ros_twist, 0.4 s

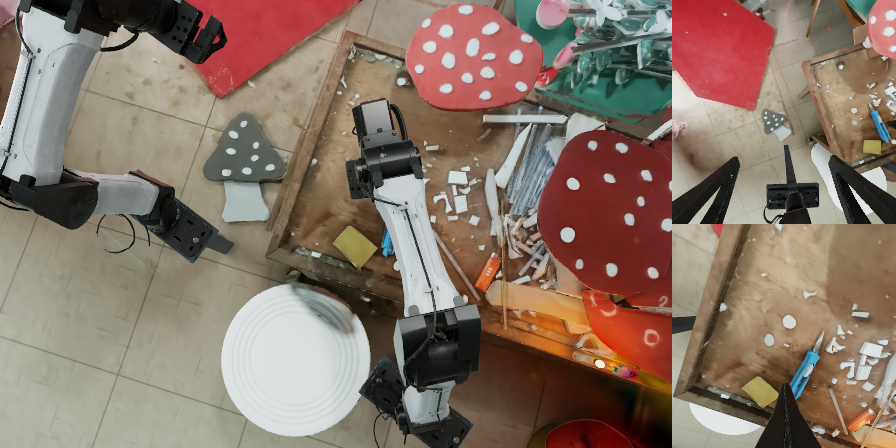R 289 8 113, 12 10 -99, 72 -70 2, 0. L 275 349 309, 44 -2 -90, -1 -100 2, 94. Camera 72 -66 1010, 12 9 -99, 60 -80 0

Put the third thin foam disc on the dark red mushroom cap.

right_twist: {linear: {x: -0.003, y: 0.038, z: -0.074}, angular: {x: 0.03, y: 0.00, z: 0.19}}
right_gripper: {position: 0.034}
left_twist: {linear: {x: 0.000, y: 0.000, z: 0.000}, angular: {x: 0.00, y: 0.00, z: 0.00}}
left_gripper: {position: 0.095}
